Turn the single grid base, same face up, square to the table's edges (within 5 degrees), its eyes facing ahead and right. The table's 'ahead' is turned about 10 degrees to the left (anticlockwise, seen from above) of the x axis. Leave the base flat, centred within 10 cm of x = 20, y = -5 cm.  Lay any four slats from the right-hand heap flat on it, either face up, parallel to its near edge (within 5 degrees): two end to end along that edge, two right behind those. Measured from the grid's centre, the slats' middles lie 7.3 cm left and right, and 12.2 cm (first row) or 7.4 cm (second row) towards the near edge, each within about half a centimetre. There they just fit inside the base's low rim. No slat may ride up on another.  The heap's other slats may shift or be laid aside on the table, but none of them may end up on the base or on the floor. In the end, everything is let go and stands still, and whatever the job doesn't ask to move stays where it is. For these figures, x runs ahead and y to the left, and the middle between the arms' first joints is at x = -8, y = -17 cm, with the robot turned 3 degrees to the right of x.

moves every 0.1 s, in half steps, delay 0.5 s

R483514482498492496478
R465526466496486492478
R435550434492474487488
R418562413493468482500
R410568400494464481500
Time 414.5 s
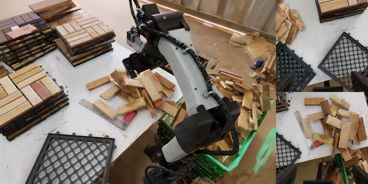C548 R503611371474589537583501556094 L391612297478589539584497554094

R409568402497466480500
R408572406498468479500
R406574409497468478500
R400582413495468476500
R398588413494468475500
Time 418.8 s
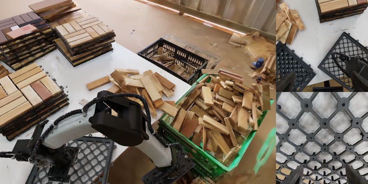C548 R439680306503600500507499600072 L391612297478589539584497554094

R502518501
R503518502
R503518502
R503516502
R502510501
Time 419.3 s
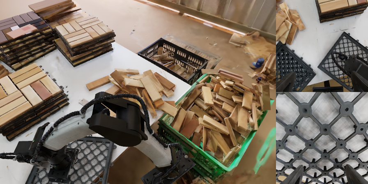C548 R438682306501600500507500600072 L391612297478589539584497554094

R500506503
hold
hold
hold
hold
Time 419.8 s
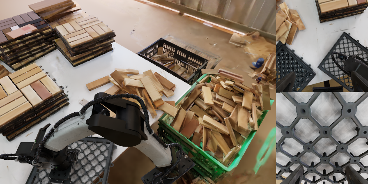C548 R438684306501600500506500600072 L391612297478589539584497554094

R503500500501500498495
R503500500501500498495
R503500500501500498495
R502500501501500498506
hold
R502496501
R502490501
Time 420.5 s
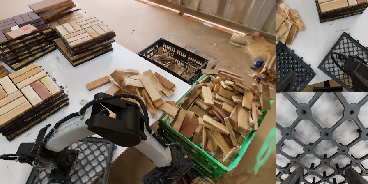C548 R438684306501600500506500600072 L391612297478589539584497554094

R502484501
R502480501
R499476504501496498500
R498474506501492498500
R492474514500482500506
R484474518500474500500
R475476524500464503500
R470476530500458503500
R470476533500452503500
R470474533500450503500
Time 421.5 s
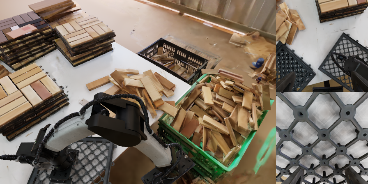C548 R438684306502600500503500600069 L391612297478589539584497554094

R472476531500448503500
R470476530500446503500
R470476530500446503500
R470476530499446502500
R472476531499446502500
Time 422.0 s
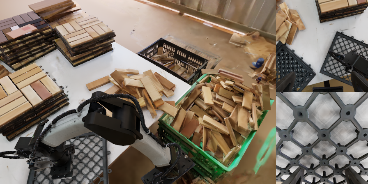C548 R435684310502600500481501598069 L391612297478589539584497554094

R473476532499446502500
R477476528499452502500
R479476524500456500500
R484476518500466500500
R488476513499476502500
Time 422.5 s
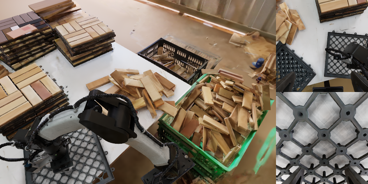C548 R431684316502600500451501587069 L391612297478589539584497554094

R494480508499486502500
R496484505499492502500
R496488502
R496492502
R496494502
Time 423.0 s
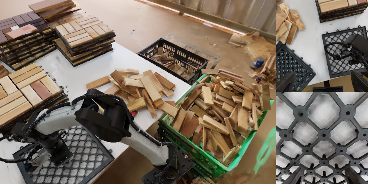C548 R427684321502600501430501571069 L391612297478589539584497554094

R496496502
R496496502
R496496502
R496496502
R496496502
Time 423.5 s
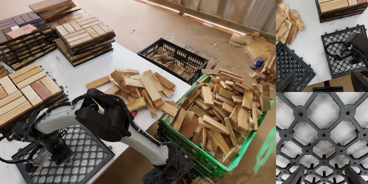C548 R427684322502600501427501568069 L391612297478589539584497554094

R496496502
R496496502
R496496502
R494496501
R496496499
R496496499
R496496499
R496496499
R497496498
R498496499
hold
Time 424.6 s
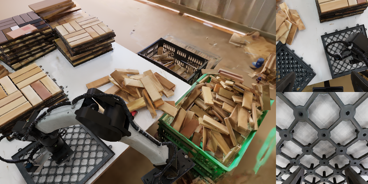C548 R427684322502600500426501567069 L391612297478589539584497554094

R498496499502502501514
R498496499502502501505
hold
R501498498500502500495
R500478500
R500458500
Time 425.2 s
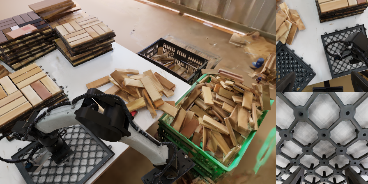C548 R427684322502600500426501567071 L391612297478589539584497554094

R508422509499522504500
R518396519497544508500
R550396560495570514500
R569396602496588519500
R589424632494598521500
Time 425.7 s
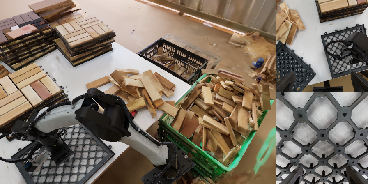C548 R426683322501600500427501568074 L391612297478589539584497554094

R591458638494600521500
R585482634493598522500
R574484631495596526500
R568478633498588529500
R565474636500582530500
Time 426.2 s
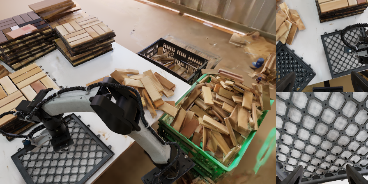C548 R432668333494600499454499589074 L391612297478589539584497554094

R558488626503584530500
R555504614501590528500
R534526575502572524500
R512534551504552521500
R492520527507528518500
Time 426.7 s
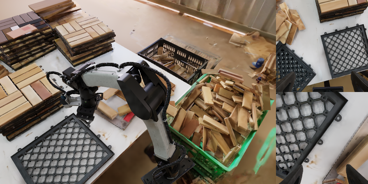C548 R452666361486599500517502598074 L391612297478589539584497554094

R487504518509514514500
R488496513509508512500
R494498508507504508500
R496498505505502506500
R498498503506502505500
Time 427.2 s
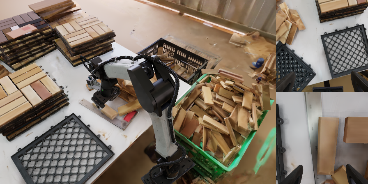C548 R463671379479597507560508580074 L391612297478589539584497554094

R498494503506500505500
R498490506506500505500
R497486508505500504500
R498488506
R502494501
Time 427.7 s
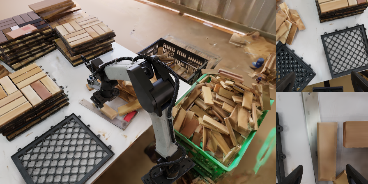C548 R461672380475597509563509577074 L391612297478589539584497554094

hold
hold
hold
hold
hold
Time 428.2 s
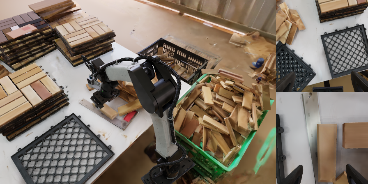C548 R461672380474596511563509577074 L391612297478589539584497554094

R500510503500500500492
R499522504500500500492
R499534504
R500546503
R503554500
R502556501
R500554500
R501556498496500495500
R501556496495500494500
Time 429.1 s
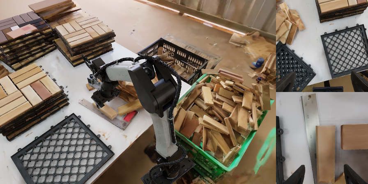C548 R461672381473595512563508577066 L391612297478589539584497554094

R504554495495500494500
R504548495495500494500
R503546492493500492500
R505544494493500492500
R505544494493500492500
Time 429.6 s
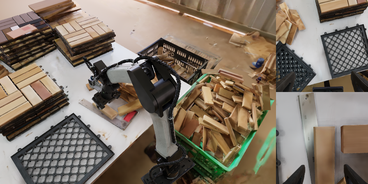C548 R460675382471595514564508577066 L391612297478589539584497554094

R503542492493498492500
R503534492494498495500
R505520494
R502508497
hold
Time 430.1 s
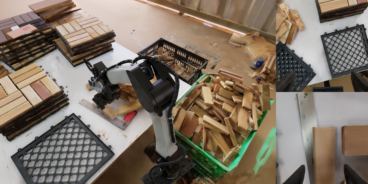C548 R460677382471595514564508577066 L391612297478589539584497554094

hold
hold
hold
hold
R501500498500500500463
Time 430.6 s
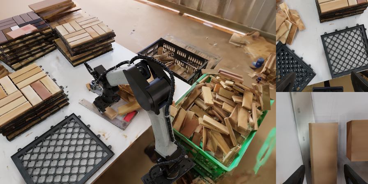C548 R461681381474596511564509577066 L391612297478589539584497554094

R501500498500500500463
R500500500500500500481
R500500500500500500487
R500500500500500500487
R500500500500500500487
R500478500
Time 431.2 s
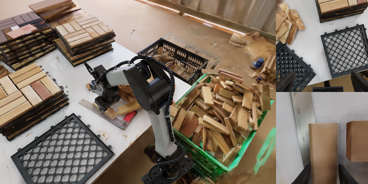C548 R461681381474596511564509577045 L391612297478589539584497554094

R500458500
R500416493501484498490
R498374489504466501490
R495362444506434505490
R496368395510408507490
R502406347506398505490
